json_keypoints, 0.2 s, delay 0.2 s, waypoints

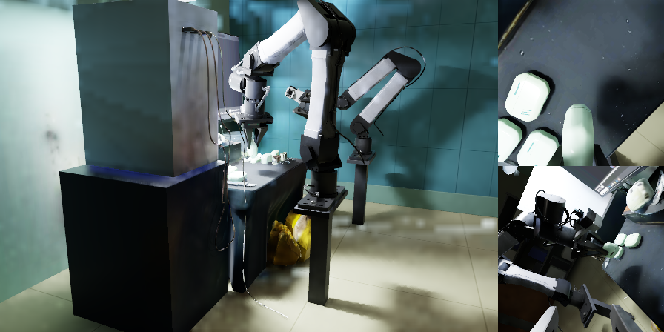R 203 -128 194, 31 95 -1, 46 -16 -87, 44. L 255 153 94, 15 -19 -97, -78 -63 1, 20. Camera -209 1203 270, 40 -89 -21, -91 -41 0
{"right": {"points": [165.9, -242.2, 195.3, 188.6, -123.1, 221.9, 217.9, -133.3, 166.0]}, "left": {"points": [237.4, 176.1, 210.1, 239.6, 140.3, 93.8, 270.8, 165.6, 93.6]}}

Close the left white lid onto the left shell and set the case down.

{"right": {"points": [167.0, -245.2, 196.3, 192.6, -126.8, 224.0, 222.5, -137.8, 167.6]}, "left": {"points": [245.9, 163.8, 188.0, 237.4, 154.0, 67.8, 262.3, 169.2, 68.3]}}
